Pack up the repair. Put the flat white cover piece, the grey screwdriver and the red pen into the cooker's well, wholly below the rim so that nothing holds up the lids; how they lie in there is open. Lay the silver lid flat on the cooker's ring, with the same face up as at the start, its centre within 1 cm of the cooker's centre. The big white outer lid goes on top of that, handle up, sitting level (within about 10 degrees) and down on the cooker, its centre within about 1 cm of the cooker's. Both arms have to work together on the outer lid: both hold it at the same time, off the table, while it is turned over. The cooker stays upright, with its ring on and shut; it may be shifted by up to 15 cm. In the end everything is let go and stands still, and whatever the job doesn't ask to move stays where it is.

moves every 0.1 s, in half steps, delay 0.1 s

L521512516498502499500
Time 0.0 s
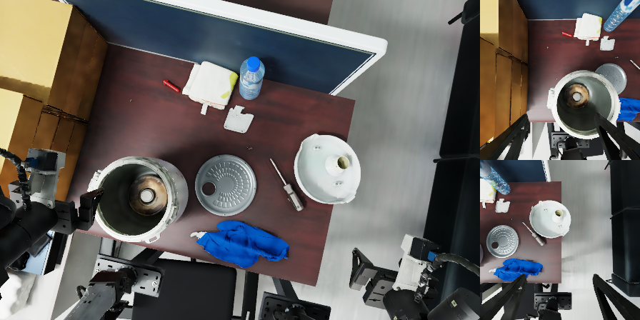C587 R573639210510588547597502476093 L422638244509589545597501478093

L542524535497504498500
L577548564494508499500
L597564585494506499500
L610574594497504498500
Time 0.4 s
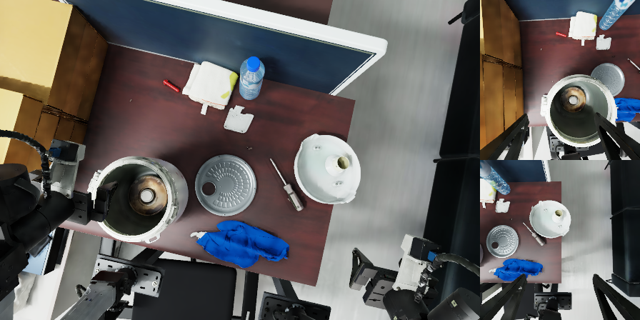C587 R573639210510588547597502476093 L430643249512590541596500472093

L611572597
L611570597506496497500
L611570597508496498500
L613576593511496497500
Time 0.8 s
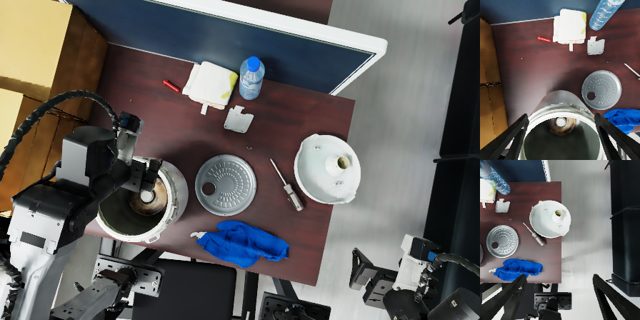C587 R573639210510588547597502476093 L449656263514592537594499467093

L615576593512496495500
L616574591517496494500
L619572590520496493500
L620572588524496490500
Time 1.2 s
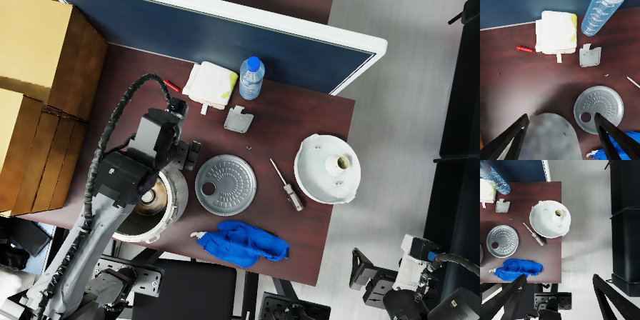C587 R573639210510588547597502476093 L467673274514592537593500464093

L622572589525496489500
L620578584527496488500
L617584582527496488500
L602578571527496488500
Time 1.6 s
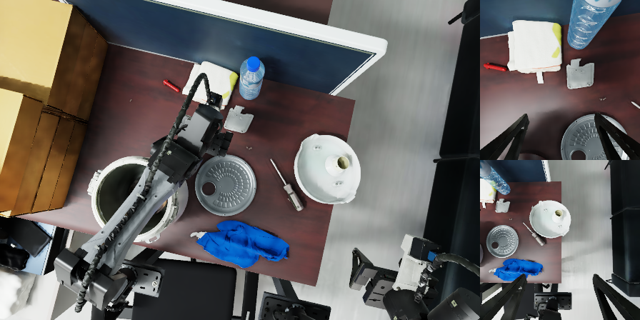C587 R573639210510588547597502476093 L486690283516589543593501463093

L588566563526496487500
L566542553525496489500
L552524546522496489500
L537504537517496491500
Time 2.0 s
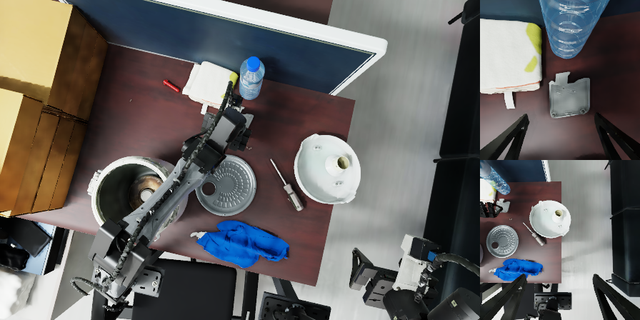C587 R573639210510588547597502476093 L497704289519585549593501462093

L525492528514496492500
L516488520510496494500
L512490516507496495500
L509494512504496497500
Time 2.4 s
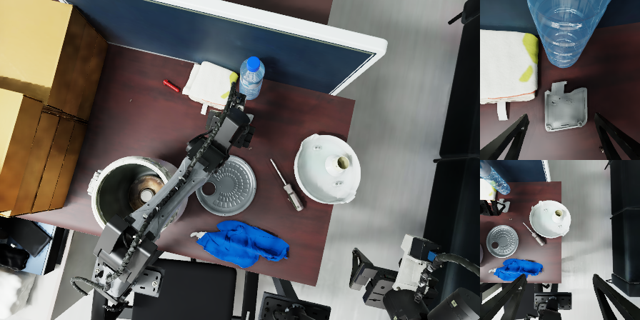C587 R573639210510588547597502476093 L500705292521582553593500463093

L508494509
L508496509
L505504503
L501508498
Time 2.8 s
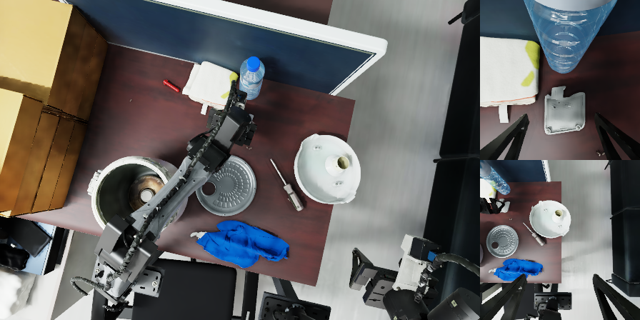C587 R573639210510588547597502476093 L501703294521581555593500464093

L499506497
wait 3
L501508498
L501512498
L501516498
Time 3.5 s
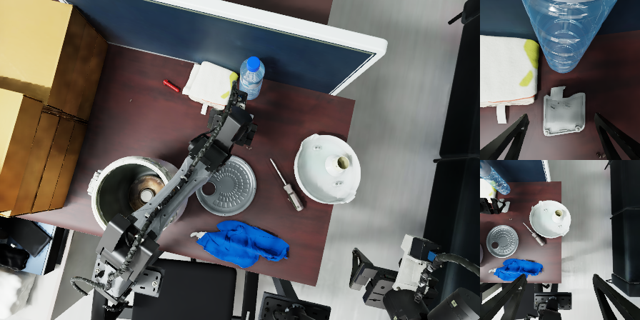C587 R573639210510588547597502476093 L501704293521581555594500465093

L503518499
L503520499500498500500
L503520499
L501522498
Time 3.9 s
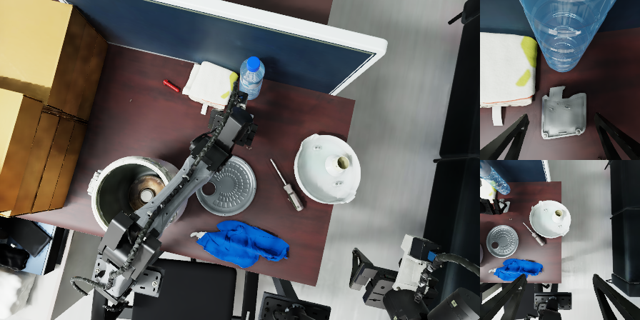C587 R573639210510588547597502476093 L501706293520581555594500465093

L501522498
L499520497
L497524496
L497528494
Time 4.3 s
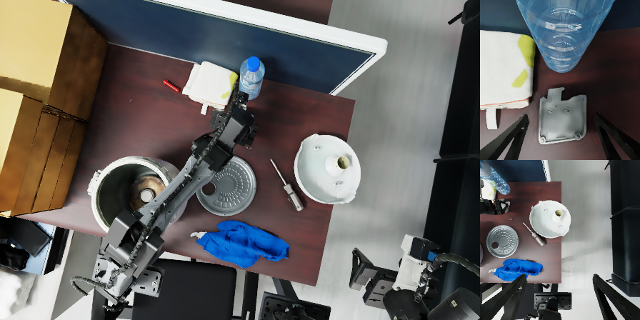C587 R573639210510588547597502476093 L502708294521581555594500465093

L497530494
L497530494
L497528494
L496526495
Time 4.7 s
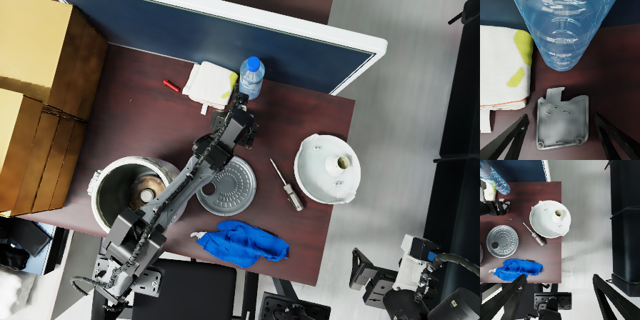C587 R573639210510588547597502476093 L502710294520581555594500466093

L494528494
L496528495
L495530493
L495524493
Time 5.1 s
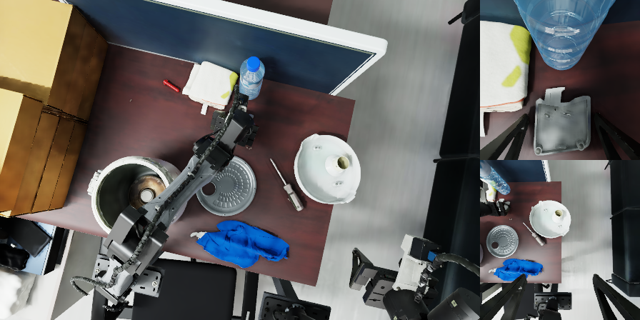C587 R573639210510588547597502476093 L502712294521580556594500466093

L493524492
L492524489
L492524489
L492524489
L492526489
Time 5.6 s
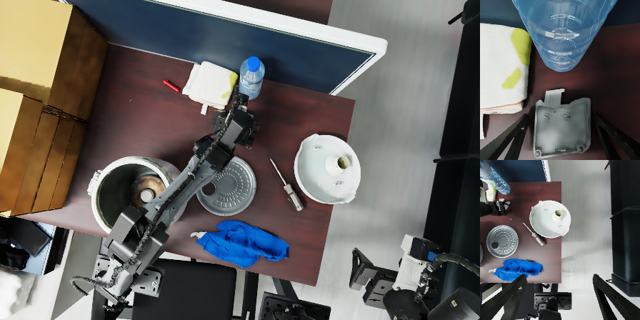C587 R573639210510588547597502476093 L503712295521580557594500466093

L492524489
L500500500500500500500
L500500500
hold
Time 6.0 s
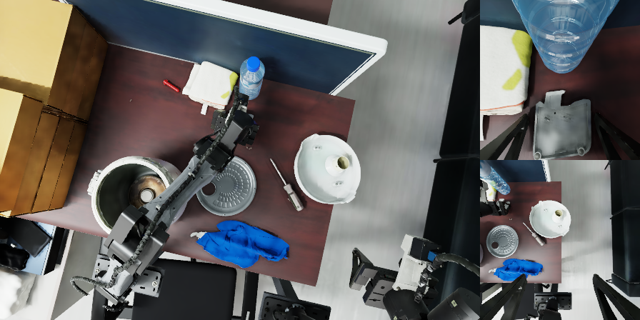C587 R573639210510588547597502476093 L503712295521579558594500466093

hold
L500502500500500500494
L500500500500500500494
L500502500500500500488
L500502500500500500488
L501500498500500500488
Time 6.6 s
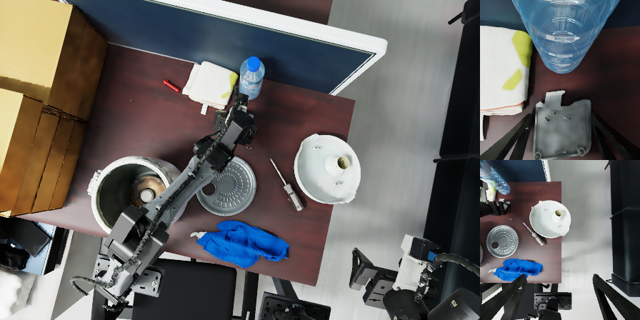C587 R573639210510588547597502476093 L503712295521579558594500466081

L499502497500500500488
L499502497500500500488
L499502497500500500488
L499502497499500502494
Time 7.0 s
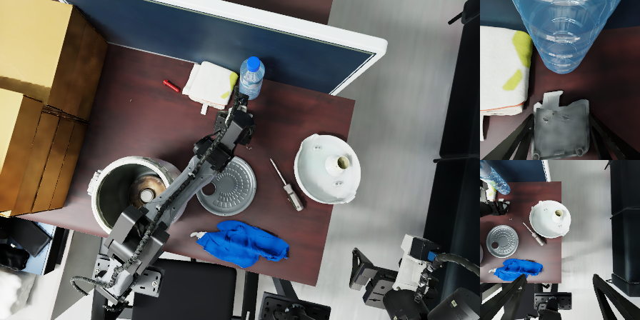C587 R573639210510588547597502476093 L503712295521578558594500466075

L499502497497500501494
L497470496497500501494
L496438495497500501504
L473392487496502503500
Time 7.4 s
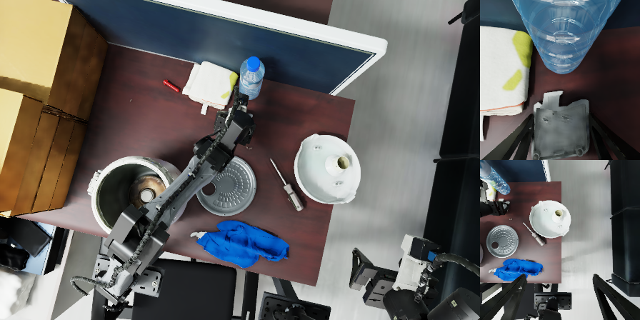C587 R573639210510588547597502476093 L503712295521579558594500466076

L453346478494504503500
L433306472497506501500
L423282473502508497500
L409288470506506494500
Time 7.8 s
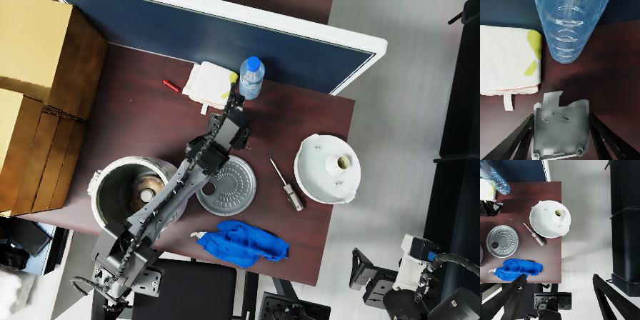C587 R573639210510588547597502476093 L497699289518584552594501465076

L401310456504506497500
L397336438503508499500
L391358420499508502500
L386378406496508503500
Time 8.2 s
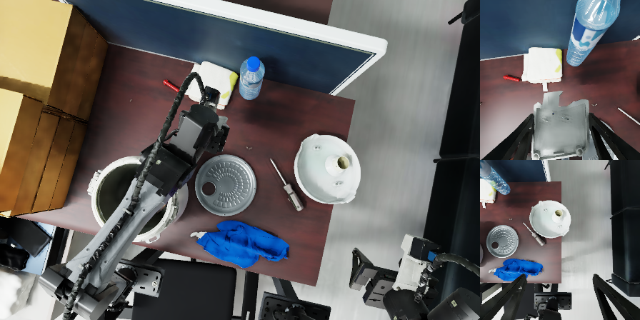C587 R573639210510588547597502476093 L482673284520583553594501465076

L382388399497506501500
L381406389497506501500
L381418380497504501500
L385440373495504502500
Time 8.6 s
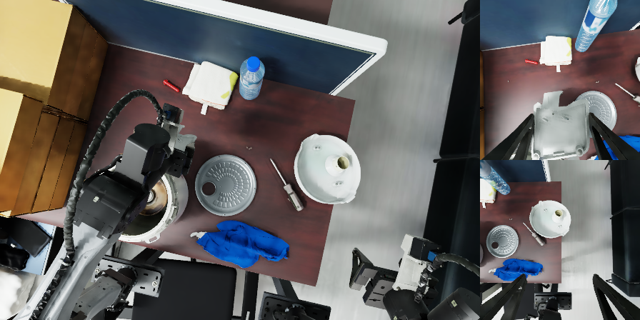C587 R573639210510588547597502476093 L464659269518585550593501465076

L388454368495502502500
L403474379495502502500
L417484391497502501500
L441490416498502499500
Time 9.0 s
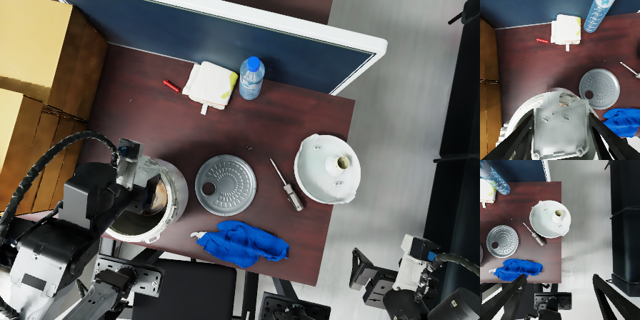C587 R573639210510588547597502476093 L446655250516587546594500467076

L457492437
L478486465
L490482481506504497500
L496476491508504498500
